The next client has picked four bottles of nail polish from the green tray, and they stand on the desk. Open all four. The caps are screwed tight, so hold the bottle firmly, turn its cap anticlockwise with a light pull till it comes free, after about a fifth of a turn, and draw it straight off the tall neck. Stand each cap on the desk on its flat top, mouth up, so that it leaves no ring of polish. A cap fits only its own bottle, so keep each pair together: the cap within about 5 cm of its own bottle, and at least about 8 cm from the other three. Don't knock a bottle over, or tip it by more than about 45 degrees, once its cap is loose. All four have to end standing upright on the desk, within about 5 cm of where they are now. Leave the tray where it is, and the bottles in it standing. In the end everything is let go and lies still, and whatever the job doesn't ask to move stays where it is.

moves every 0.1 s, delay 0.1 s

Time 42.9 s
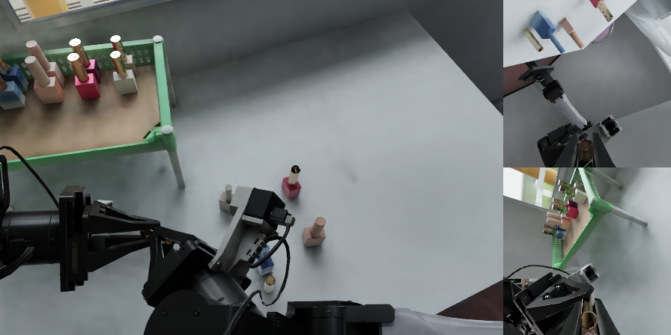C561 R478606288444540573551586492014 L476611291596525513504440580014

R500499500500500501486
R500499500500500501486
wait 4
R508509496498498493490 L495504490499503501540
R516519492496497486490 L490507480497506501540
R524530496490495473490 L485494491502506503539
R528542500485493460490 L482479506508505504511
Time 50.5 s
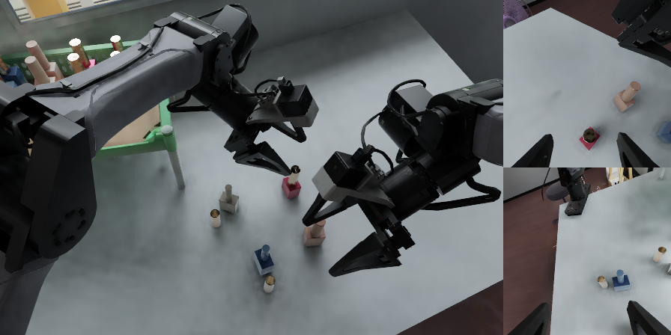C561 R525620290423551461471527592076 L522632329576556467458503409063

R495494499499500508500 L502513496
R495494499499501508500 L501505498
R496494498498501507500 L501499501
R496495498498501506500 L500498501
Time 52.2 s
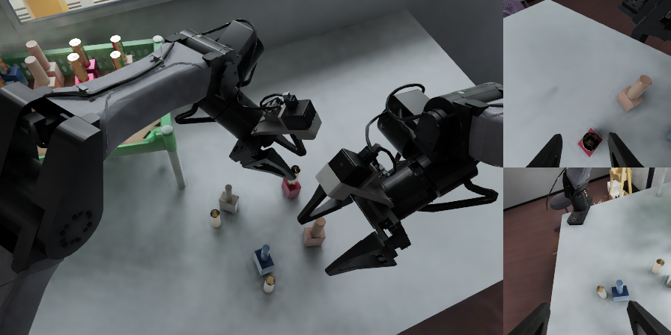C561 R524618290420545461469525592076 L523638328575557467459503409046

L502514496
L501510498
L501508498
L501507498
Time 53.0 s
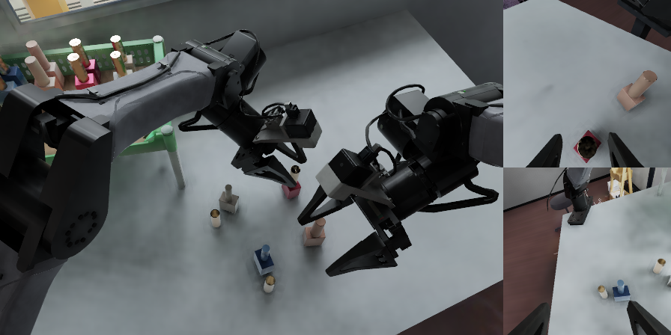C561 R524618290420545460469526592076 L523642327575557466458501409046

L501500499
hold
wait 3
L500499500500500500460
L500499500500500500460
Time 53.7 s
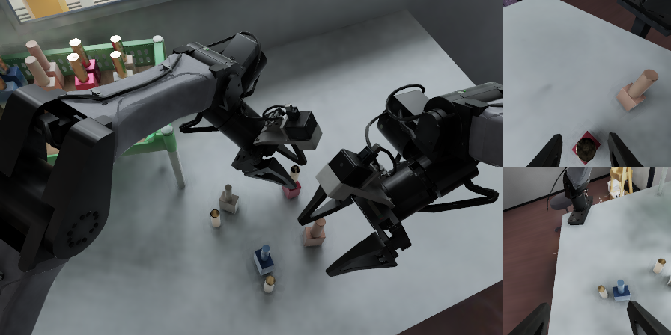C561 R524618290420545460469526592076 L524642327575557466458501409035

L500499500500500500475
L500499500500500500486
L500499500500500500485
L500499500500500500485
L497492496499501501490
L494486492497502501490
R501495497496501499500 L481468483495502502490
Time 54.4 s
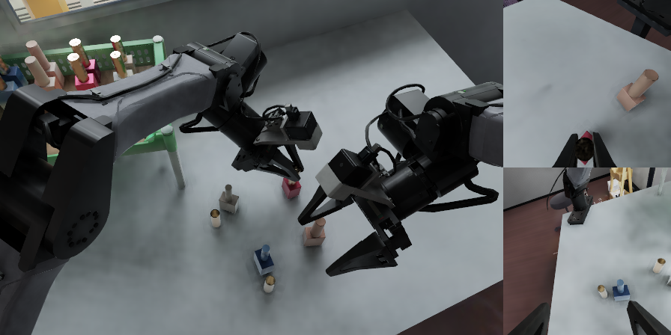C561 R524618290420545461469525592076 L524642327575557466458501409015

R501489495492501497500 L468451475494503503490
R496469505492500498500 L461427473495503503490
R491451515493500499500 L458406474497503501490
R488447527505497506500 L466402488503501497490
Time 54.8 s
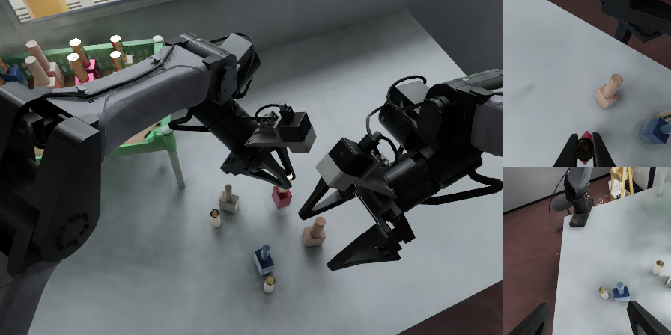C561 R523611294420545460469527591076 L517632320570558459455492411015

R489452529515493512500 L474407498508500494490
R501490529514494515500 L482433498507500495490
R511522530512496517500 L487454495504501496490
R510540537504501516500 L489469493502501498490
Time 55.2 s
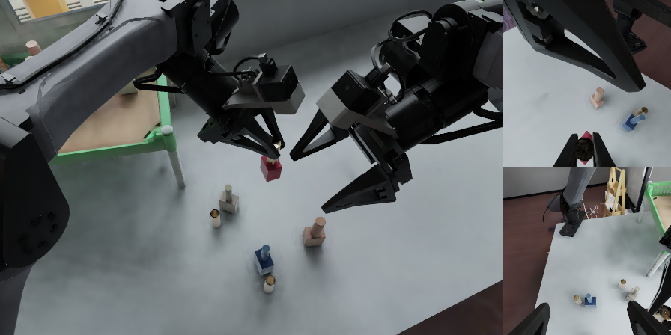C561 R521602305418544463463510592076 L513616322573558463455499411015

R502540543501503516500 L491472494502500498490
R484530548502503514500 L492474496502500497490
R472519556507503513500 L492475497503500497490
R464505539509503511500 L492475497503500497490
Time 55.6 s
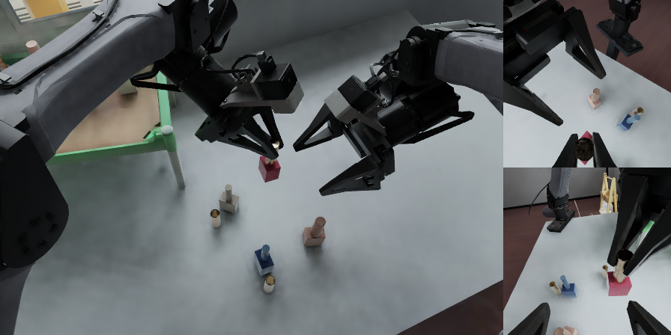C561 R522618321413534465465507594076 L512615321572558462455498411015

R460498519507502509500 L492475497503500497490
R464495493502499506500 L493475497503500497490
R470493481499498505500 L495478498503500497490
R483489484500499504500 L498485498
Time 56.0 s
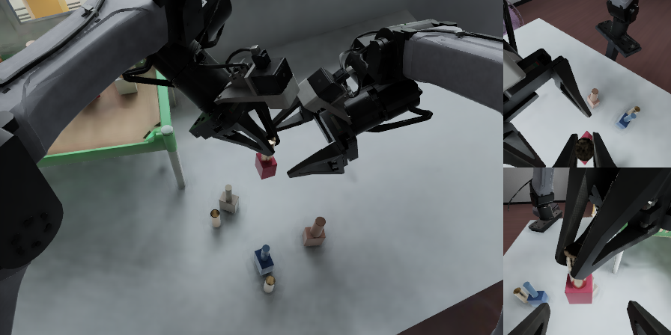C561 R514621325412533466465502594076 L511611321573558463455500411015

R490484491502500505500 L500495498
R494483497503501505500 L501502499
R495486496502500505500 L501504500
R495487495502500505500 L501504500
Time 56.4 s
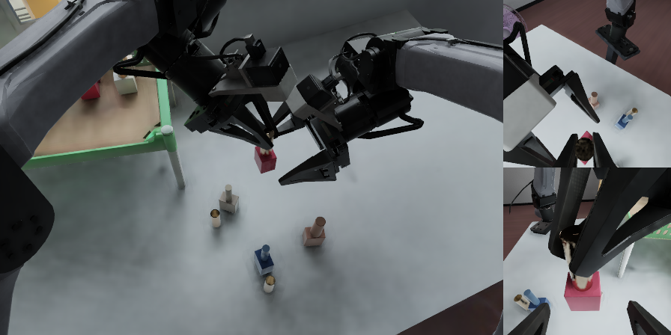C561 R511621323412533465464503593076 L510607320574557464455503411015

R495487495502500505500 L501504501
R496488495501500504500 L501505501
R496491497501500503500 L501505501
R498496498 L501505501
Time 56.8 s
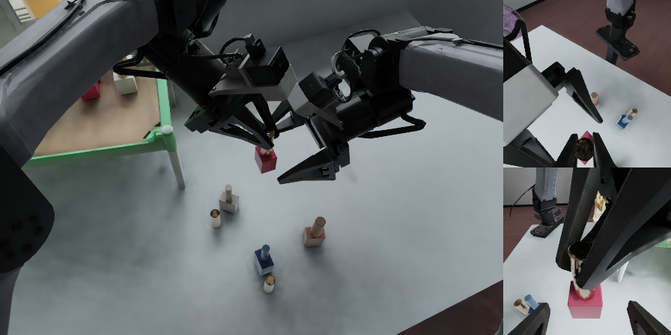C561 R510618322411530466464500593076 L510607320574557464455503411015

L501505501
R500502500 L501504501
L501504501
L501504501
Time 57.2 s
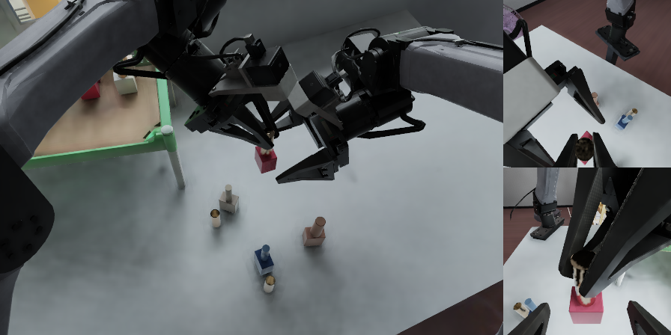C561 R510618322411529466465500594076 L510607320574557464455503411015

R500501500500500500460 L501504501
R500501500500500500460 L501504501
R500501500500500500460 L501504501
R500501500500500499462 L501504500
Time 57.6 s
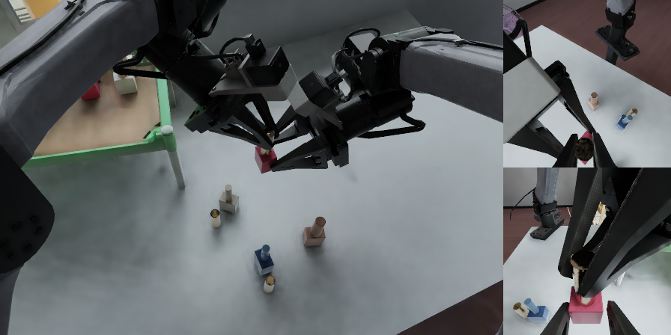C561 R510618322411529466465500594028 L510607320574557464455503411015

R500501500500500500472 L501503500
R500501500500500500473 L500504500
R500501500500500500473 L500503500
L501503500
R495497516503508501490 L508499519503485498490
R490493532506517502490 L516495539506471496490
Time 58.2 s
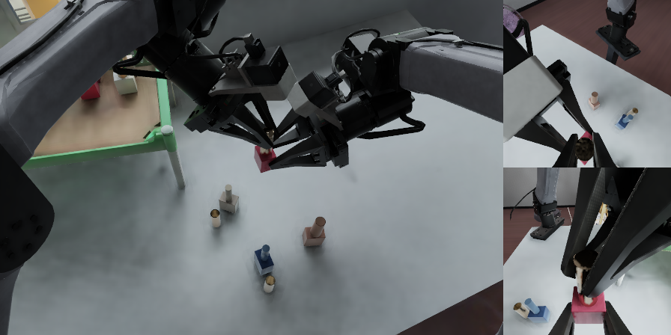C561 R510619322410529467465501594028 L510608320574557464456502410015

R492487527507523503490 L512489536506461496490
R494474522510526504490 L508478531508455497490
R496473516510527504490 L504475524509453499490
R496475516509528504490 L500477525508450501490
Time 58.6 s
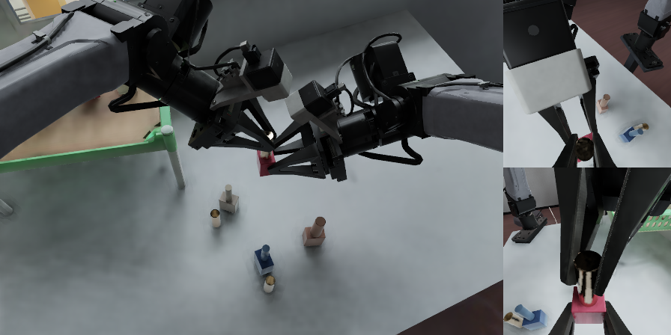C561 R511621320406532487488506599027 L511611321583555488489496401015

R498479521509529504490 L496481528507447501490
R499483522508531504490 L492484529507445501490
R499485516508527503490 L493485521507452501490
R498486511509523502490 L495484512508459500490
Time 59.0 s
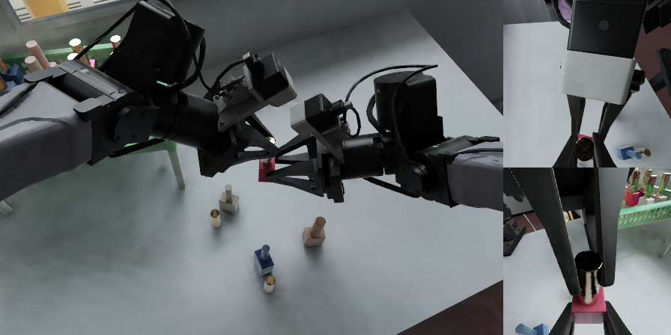C561 R511621318405532505508508599027 L511611320580558515523494403015

R498485512509516502490 L492485508506471502490
R497485513510511502490 L490487504504480504490
R498484516510508502490 L491471507505487504490
R499485515510507502490 L491456506505490503490
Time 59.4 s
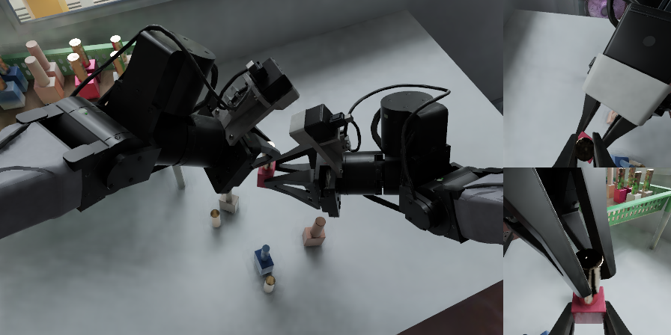C561 R510622316407533515520510598027 L511611319573561531544493411015

R499485516511506502490 L495440509509492501490
R500487515511506501490 L497432511512493498490
R500488514511505501490 L497444509511494498490
R500489513510505501490 L496453507511494498490
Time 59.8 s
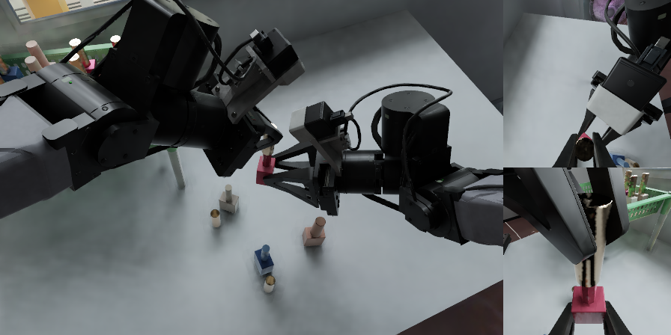C561 R510621317407532518522508597027 L511600321571562534547495412015

R499489511510503501490 L497460505510495498490
R499490508508502501490 L497462504509496497490
R503494508508500502490 L497458501505495492490
R507498508509498503490 L496455497501493488490
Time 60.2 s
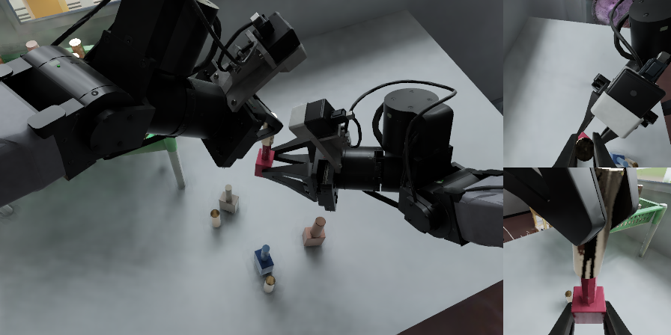C561 R510618319407529521522500597027 L510598322570562535548495412015

R519515515507499502490 L501454501492489480490
R530532520504500501490 L505453504484486473490
R541549529501503500490 L511459510477484469490
R545556529499504499490 L515464516473483468490
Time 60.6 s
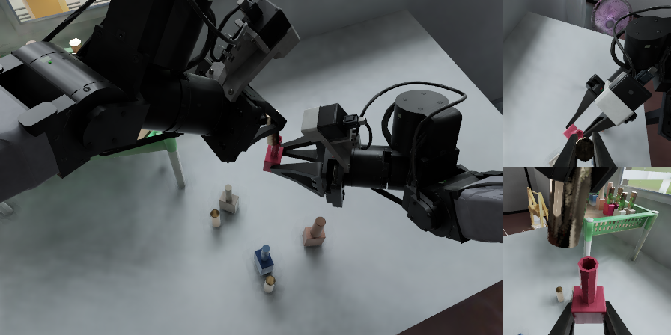C561 R515622323407526524523494597027 L511596321574559531554476419015

R536551521500501500490 L519469523471483468490
R531546519501500501490 L521475527469484469490
R519544509499499502490 L519475528469485470490
R510543502497497502490 L518470528470486470490
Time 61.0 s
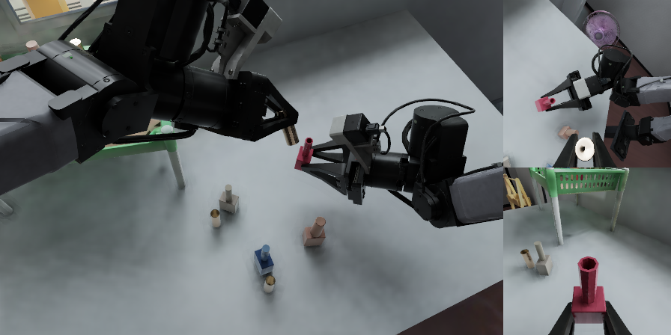C561 R529641333410530532532495594027 L516598324583552520554432451015

R502533497497496502490 L514471528477488475490
R501526496497496502490 L511475528483490480490
R500518496497496503490 L507474524494492486490
R500516495496496503490 L505470520502494489490
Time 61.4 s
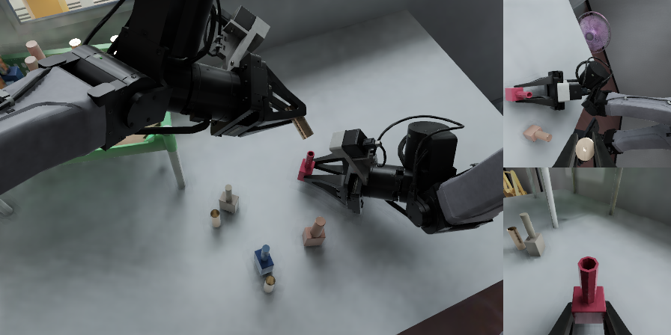C561 R530650333410531532532496595027 L519602328588545514547414481015

R500512495496496503490 L504466517508495491490
R500509495496497503490 L503465516510496493490
R500507496497497503490 L502468516511496494490
R500508495496497502490 L502468516512496494490
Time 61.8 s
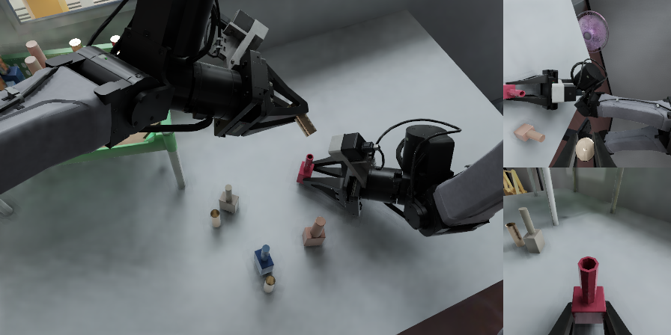C561 R530650333410530532532495595027 L519601329589543513545412484015

R500509494495497502490 L501471516511496495490
R500510494494497502490 L501473515511496495490
R501509495495497502490 L500478512509496496490
R501505498496498502490 L500486508507497498490
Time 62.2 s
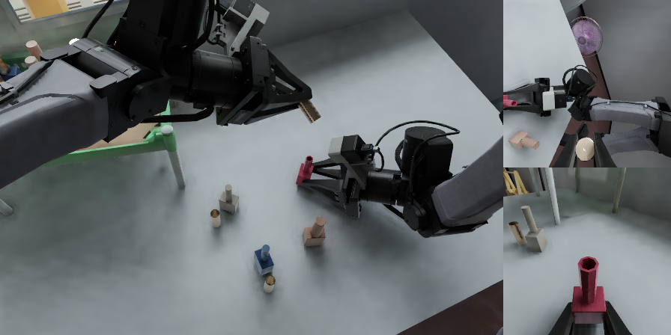C561 R529652332409530530530497595027 L520596331591539516542411480015

L499491505504498499490
L499494502503498500490
L499495501
R501502499 L499496499
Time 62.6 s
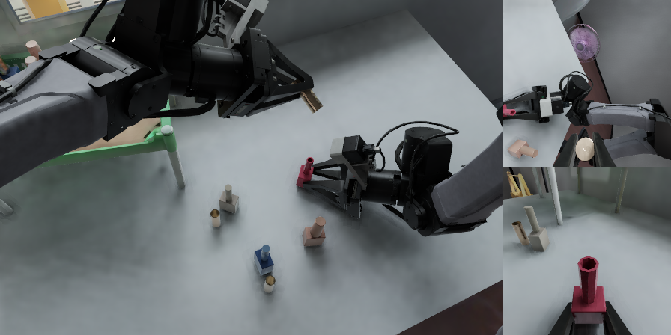C561 R529652332408529528529499596027 L520594333590538520542412478015

R501502499 L499496498
L499496497
L499496497
L500497497
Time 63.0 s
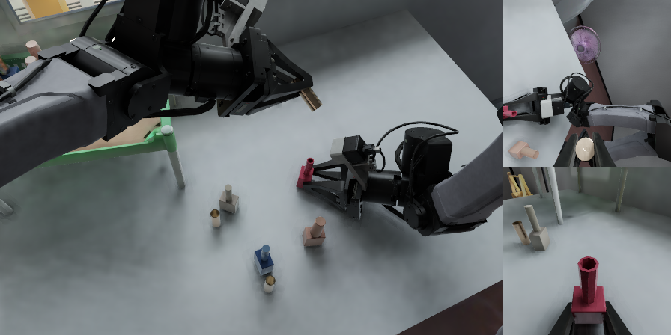C561 R530652331408529527529500596027 L520594333590538521542412478015

L500499498
L500502498
L500503499
L500503499
L500503499
L500503499
L500503499
L500502499
L500503499
L500502499
R500502497498499499533 L504499499487500495490
R501504494496499499533 L508495499476499491490
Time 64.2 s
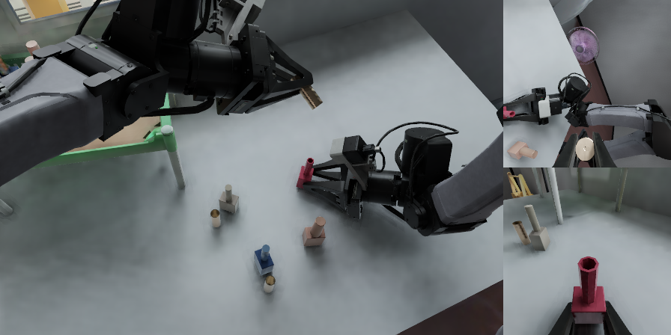C561 R530653331408529527529501596032 L520593333591537521541412478015

R506498488493498499527 L515490506464499486490
R511491484491498498500 L520489515458499483490
R521462504497509498500 L523503522454500482490
R528437524504520497500 L522516524452502482490
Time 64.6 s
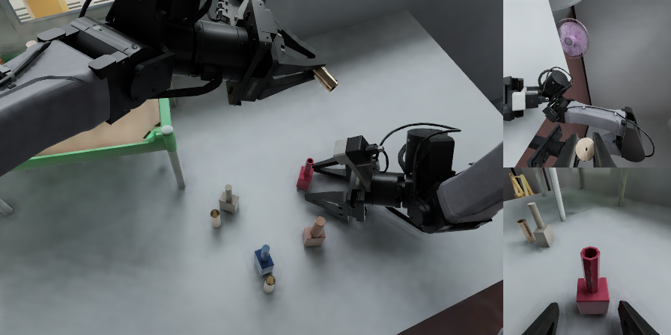C561 R533651330409532526530507595059 L524586336595529513528404508015

R520415529512530502500 L519537522452503486490
R512409527513537508500 L516549521454503489490
R507412513511537518500 L510546515465503493490
R505408506513535525500 L506539511476502496490
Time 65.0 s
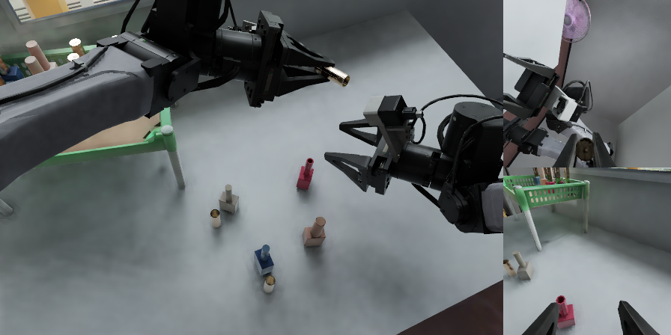C561 R537625336419524554555497583059 L529600342597523502519414548015

R506416498514528526500 L503521506486502497490
R506424493514521524500 L502512504492502497490
R501446501511515517500 L502511503494502498490
R495464510508510511500 L501513504495502499490
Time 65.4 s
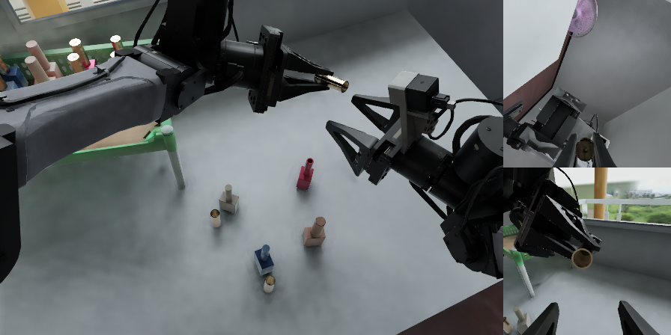C561 R535608334428505569569501572059 L530602343598521500517418554015

R490476515506507507500 L501515504495502500490
R488479518506505505500 L501515504496502500490
R493478514506504504500 L501514503496501500490
R498478509507504503500 L500509502
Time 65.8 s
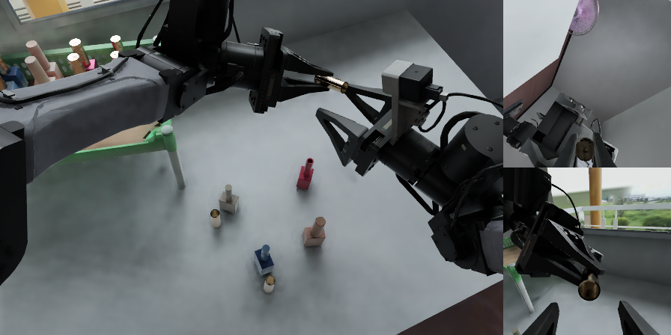C561 R531606337429502571571505571059 L530605343598521498518420557015

R501479506507504503500 L500502500
R501480505507504503500
R501480505507504503500
R501480505507504503500
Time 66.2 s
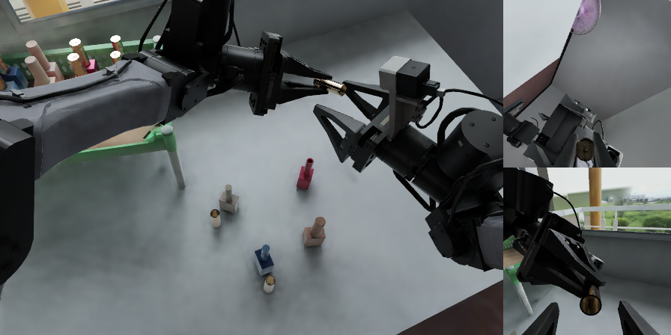C561 R531605338430501571571505570059 L530605343598520498518420558015

R501482504506503503500
R501487502504502502500
R501493501502501501500
R500496499
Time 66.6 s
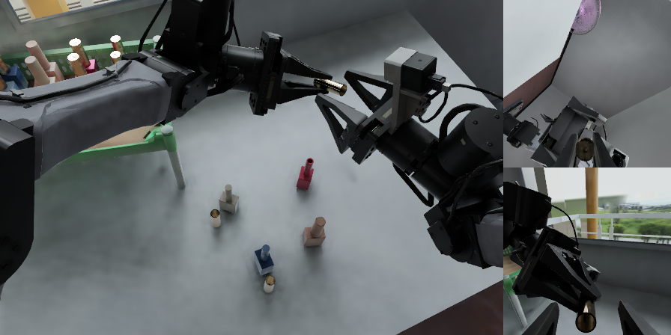C561 R531602339432496573573503568059 L530605343598520498518420558015

R499498499
R499498499
R500498499
R500498499
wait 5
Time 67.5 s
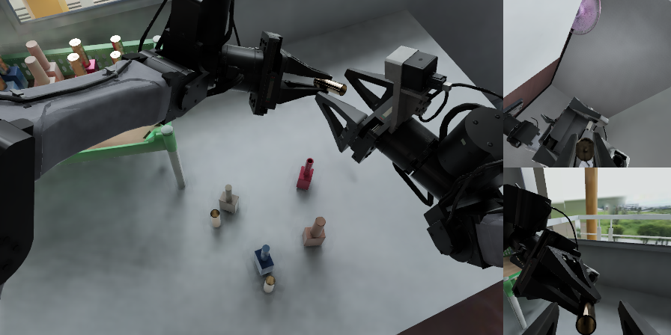C561 R531601339432495573573503568059 L530605343598520498518420558015

hold
hold
hold
R500502500500500500460
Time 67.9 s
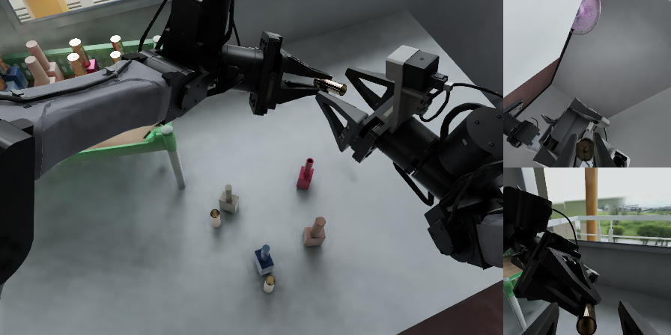C561 R531601339432495573573502568059 L530605343598520498518420558015

R500502500500500500460
R500502500500500500460
R500502500500500500479
R501502501500501500484
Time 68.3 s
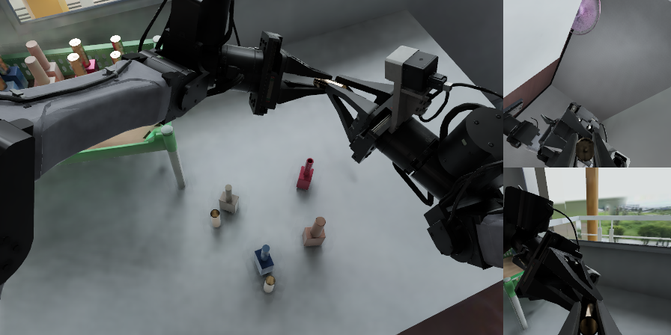C561 R531601339432495573573502568016 L530605343598520498518420558015

R501502501500501500485
R501502500500501500485
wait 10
L496501498501501501540
R501502500499500499490 L492502496502502501540
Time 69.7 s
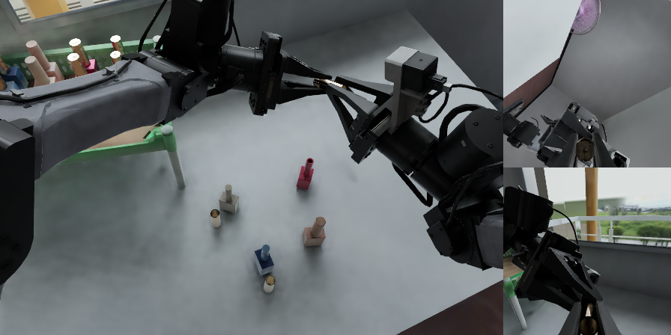C561 R531600339432494573573502568016 L530605343598520498518420557024

R499513494495496495490 L483503491508504503539
R497526488490492491490 L474500486515506504510
R502539478485487483490 L475492474524509505505
R508545470483482477490 L478480464532513505500
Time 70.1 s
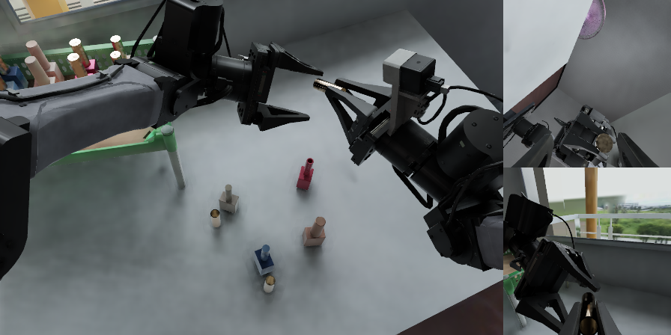C561 R531604338431501572572502569016 L523612342596526498524417550063

R514543467484481474490 L487475453537517505500
R514544466483479473490 L491479449538519505500
R512543468481479473490 L491488445537521505500
R512536470481480474490 L494495441536523506500
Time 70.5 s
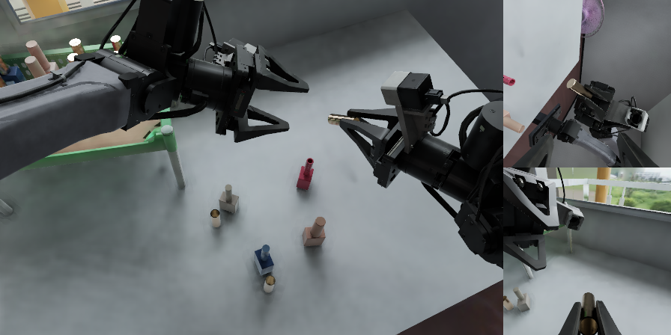C561 R539615332428529563564494576016 L518607331595532495532407514063

R505528473481480474490 L493497439536524505500
R500523473479479473490 L490496439537524505500
R494518476478476471490 L487496440537525503500
R494521476476474468490 L485496441536526503500
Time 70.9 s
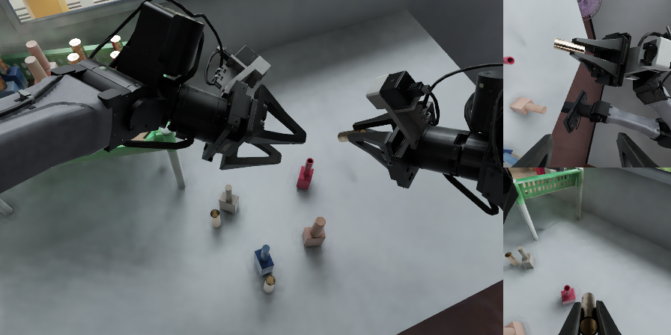C561 R541618333431554548550487586016 L515607314591540486535410475063

R504528473474473465490 L483498441535527502500
R518530471473474463490 L482500440534528502500
R521527487478479467490 L486502451532529501500
R516523500483482472490 L491503462531529499500
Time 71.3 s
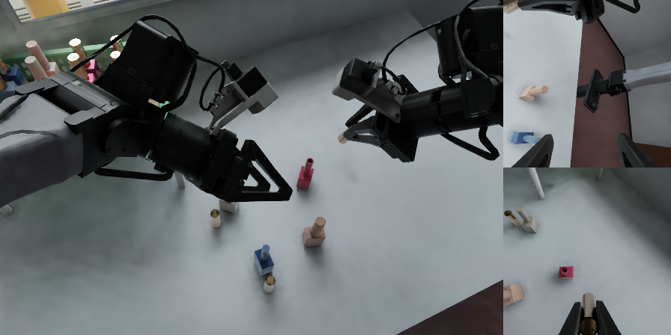C561 R542623336448582525528488595016 L510607299586546478525425438063

R501528502488487482490 L499506483529529498500
R489535499492491491490 L507506498528530497500
R483545485491493496490 L514508510527530496500
R480551480491495499490 L514515510524531496500
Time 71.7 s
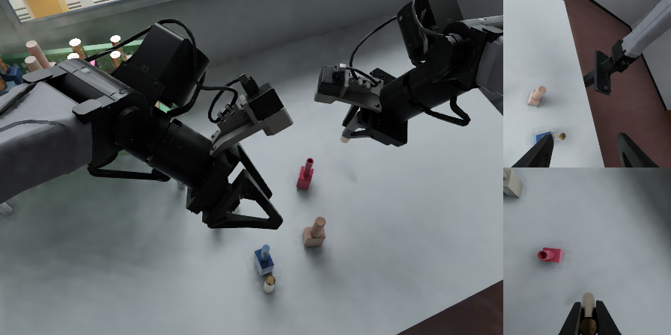C561 R541633342460590518517488598016 L512609300581551471503448415063

R484550475489496500490 L512517508520528496500
R488542475488497500490 L513516508517526495500
R493526480490499501490 L510511504511519497500
R495515482491499501490 L509507501506513498500
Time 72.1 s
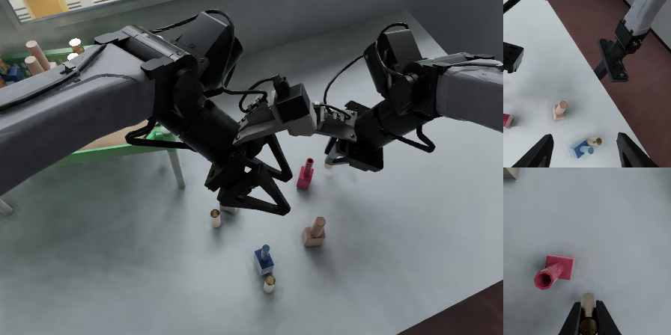C561 R538646337461591512513493599016 L516616307576554464480467408063

R497509483491499501490 L504501495501508500500
R497507483491499501490 L503498493499505500500
R498507482490499501490 L502497492497504501500
R498506481490499501490 L502498491496503501500
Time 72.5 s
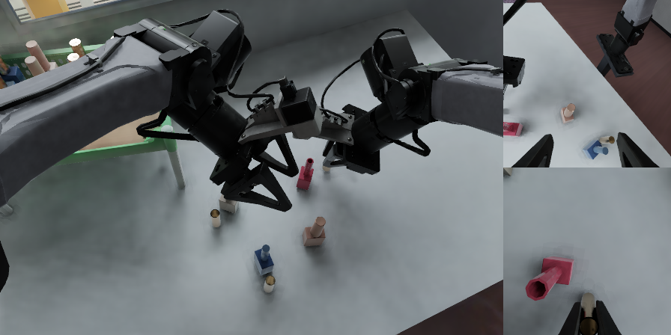C561 R537647338461591512513492599016 L517617308575555463475472407063

R497506481490499501490 L503498492496502502500
R497506481490499501490 L503498492496502502500
R498505482491499501490 L502498492496502502500
R498503484492500502490 L501499493496501501500
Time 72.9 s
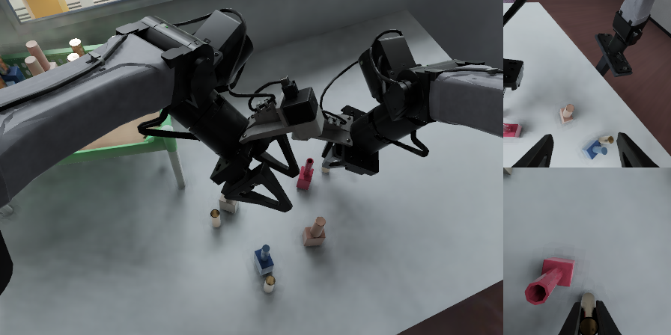C561 R537648337462592511513494599016 L517616307574555461474471408063

R499501486493500502490 L500500495
R499501489495500501490 L500500498
R500501493496500501490
R500501496
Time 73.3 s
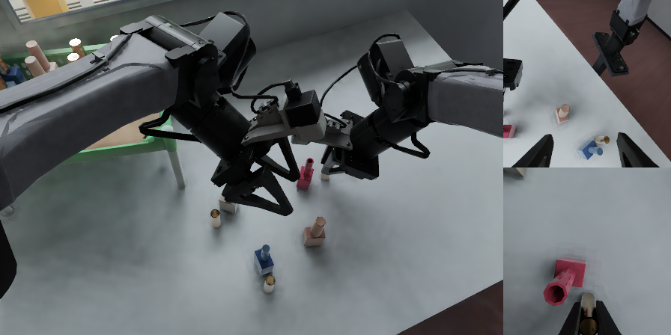C561 R537648334460592506513499599016 L517617306573555460474469409063

hold
hold
hold
hold
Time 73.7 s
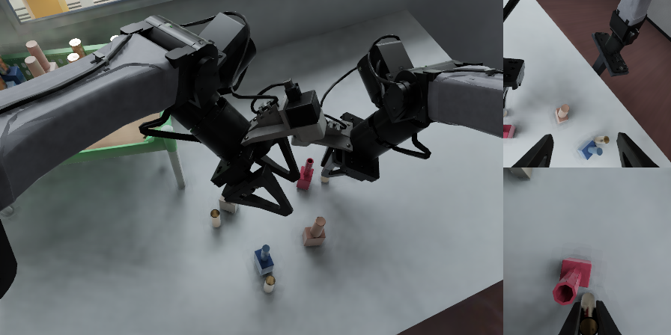C561 R537648334460591505513501599016 L517617306573555460474469409063

R501500501500500500540
R501500500500500499540
R504497493497499499540 L499502498504504498500
R507493487495499498516 L497503496509508496500
